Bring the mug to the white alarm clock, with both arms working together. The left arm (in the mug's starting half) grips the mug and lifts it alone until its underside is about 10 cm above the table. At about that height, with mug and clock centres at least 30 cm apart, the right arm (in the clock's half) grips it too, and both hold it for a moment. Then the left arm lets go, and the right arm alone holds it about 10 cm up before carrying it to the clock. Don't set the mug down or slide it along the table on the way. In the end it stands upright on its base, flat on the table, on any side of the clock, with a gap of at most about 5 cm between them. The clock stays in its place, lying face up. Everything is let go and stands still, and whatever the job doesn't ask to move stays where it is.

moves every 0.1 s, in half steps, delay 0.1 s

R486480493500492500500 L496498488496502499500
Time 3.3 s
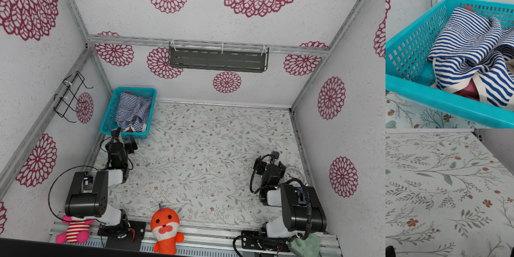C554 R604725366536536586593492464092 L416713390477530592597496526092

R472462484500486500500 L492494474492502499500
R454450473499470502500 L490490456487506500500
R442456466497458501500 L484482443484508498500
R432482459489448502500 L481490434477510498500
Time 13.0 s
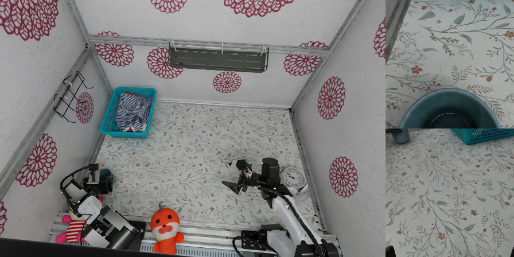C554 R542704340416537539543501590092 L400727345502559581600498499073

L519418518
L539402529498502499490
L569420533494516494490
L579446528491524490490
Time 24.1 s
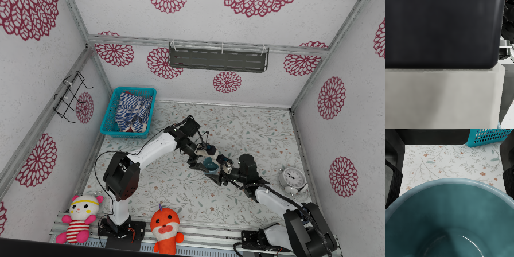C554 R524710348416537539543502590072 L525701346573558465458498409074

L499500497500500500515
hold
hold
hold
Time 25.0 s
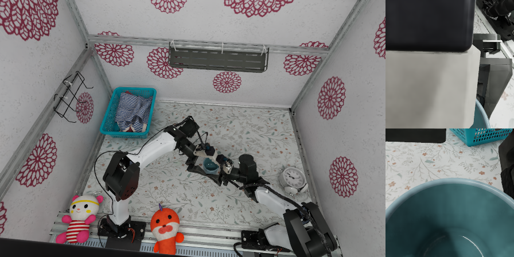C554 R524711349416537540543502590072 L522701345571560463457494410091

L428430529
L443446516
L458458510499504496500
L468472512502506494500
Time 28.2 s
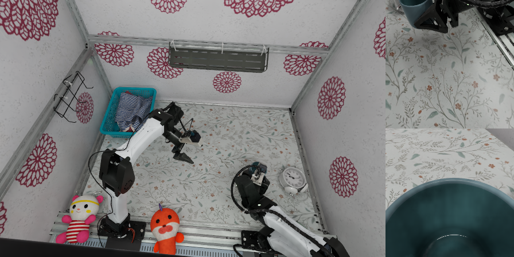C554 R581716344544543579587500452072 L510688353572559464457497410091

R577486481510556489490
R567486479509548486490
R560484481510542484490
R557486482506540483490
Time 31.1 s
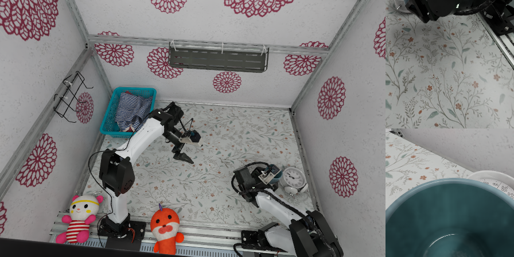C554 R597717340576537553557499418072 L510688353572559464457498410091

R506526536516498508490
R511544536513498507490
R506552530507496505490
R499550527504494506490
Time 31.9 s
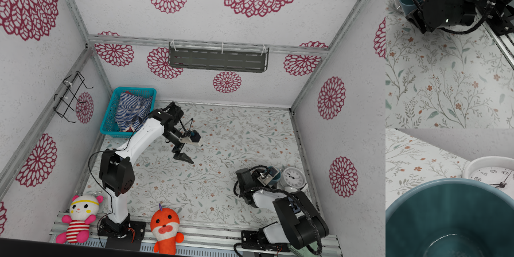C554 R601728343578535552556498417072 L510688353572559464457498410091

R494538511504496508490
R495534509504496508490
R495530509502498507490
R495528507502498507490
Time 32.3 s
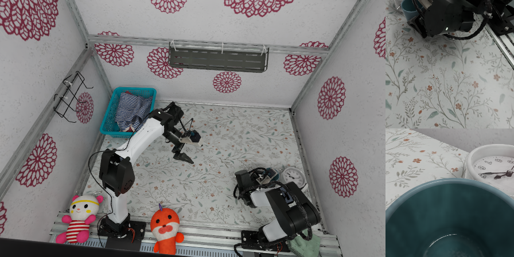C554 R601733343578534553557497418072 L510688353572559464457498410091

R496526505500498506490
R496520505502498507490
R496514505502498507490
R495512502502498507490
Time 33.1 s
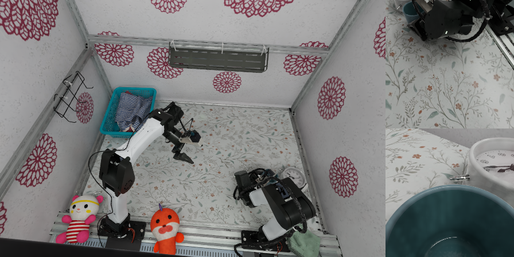C554 R601735344578534552557497418084 L510688353572559464457498410091

R497512501498498506500
R496512501498496506500
R498510499
R498506493495498502500
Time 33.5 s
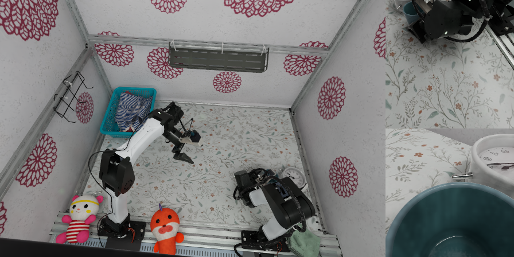C554 R600736344577536553557499418091 L510688353572559464457498410091

R499502491494500500500
R496496488492500497500
R492488487495500496500
R490482488
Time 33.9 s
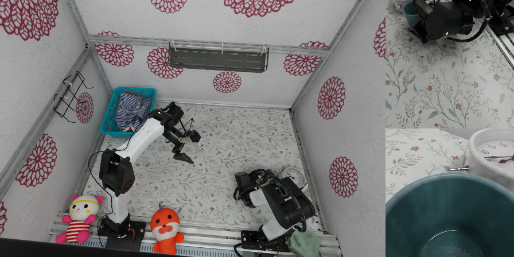C554 R601737342577538552557497418091 L510688353572559464457498410091

R487476489497500497500
R486470485496502494500
R486466480494502492500
R484458473493502489500
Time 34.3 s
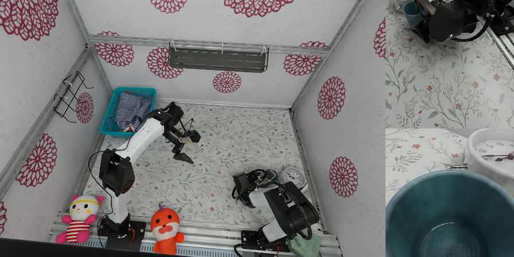C554 R598736341576540552558497418091 L510688353572559464457498410091

R484452467492502487500
R483442464496504488500
R483436464498504487500
R484434467500504487500
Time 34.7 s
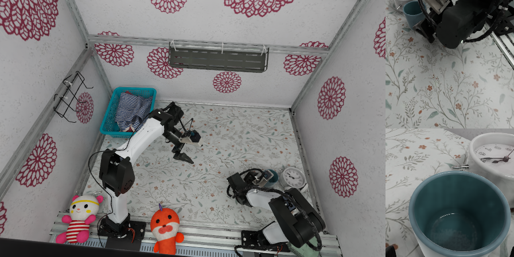C554 R593731339575541552559496419091 L510688353572559464457498410091

R486434469502504488500
R489442477507504492500
R490448486510504495500
R500460489509504493500
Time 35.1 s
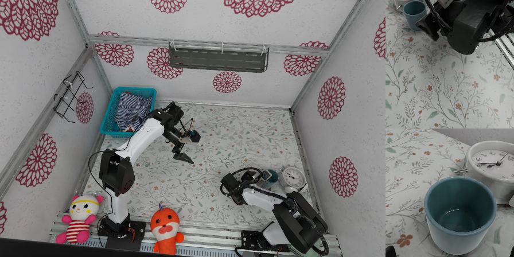C554 R588724337575541552558499418091 L510688353572559464457498410091

R503466492505502491500
R506472496503500491500
R505474498502498488500
R503474499502498488500
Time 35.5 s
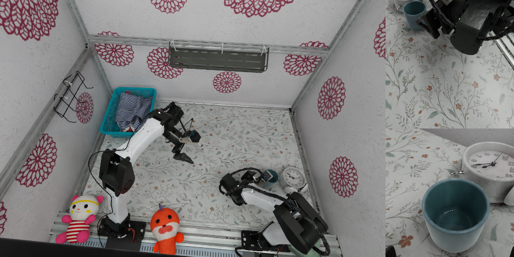C554 R588723336575541551556502417091 L510688353572559464457498410091

R503474499501498490500
R502478501501498490500
R502484501500498494500
R503492499
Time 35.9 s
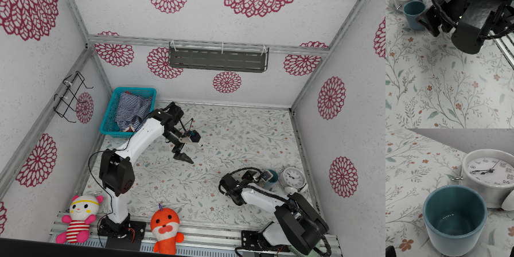C554 R589721336576538552556500417091 L510688353572559464457498410091

hold
hold
hold
hold
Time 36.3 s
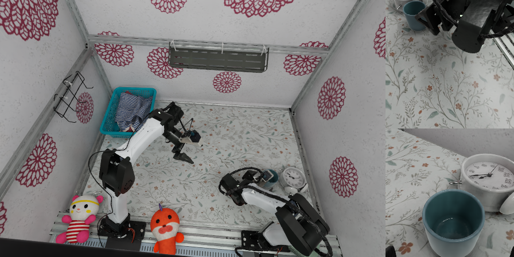C554 R589720336577537552556500417091 L510688353572559464457498410091

hold
hold
hold
hold
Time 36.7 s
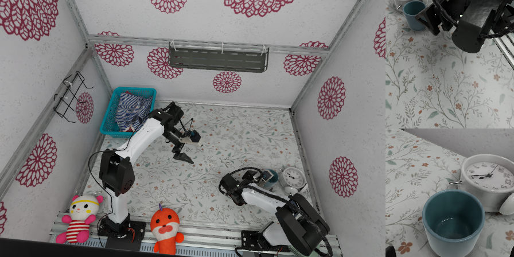C554 R589720336577537552557499418091 L510688353572559464457498410091

hold
hold
hold
hold
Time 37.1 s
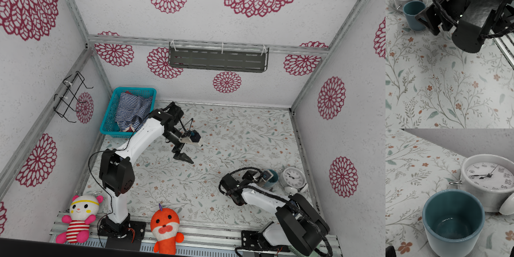C554 R589720336577537552557499418091 L510688353572559464457498410091

hold
hold
hold
hold
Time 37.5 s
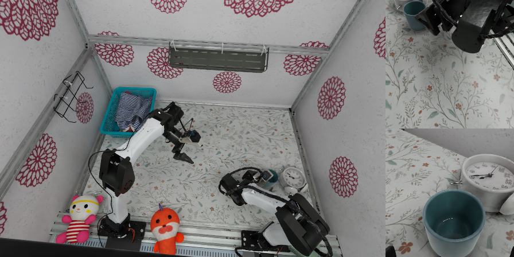C554 R589720336577537553557499418091 L510688353572559464457498410091

done
